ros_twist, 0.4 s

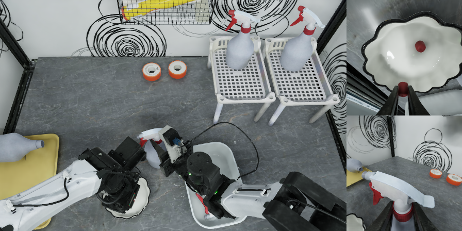R 327 35 151, 73 66 -16, 67 -74 -1, 32. L 182 114 66, -8 -16 -98, 94 -35 -2, 16. Camera 6 1 845, 50 -1 -87, -2 -100 0

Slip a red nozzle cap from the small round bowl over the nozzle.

right_twist: {linear: {x: 0.000, y: 0.000, z: 0.000}, angular: {x: 0.00, y: 0.00, z: 0.00}}
right_gripper: {position: 0.025}
left_twist: {linear: {x: 0.001, y: -0.002, z: 0.001}, angular: {x: -0.01, y: -0.01, z: 0.00}}
left_gripper: {position: 0.009}
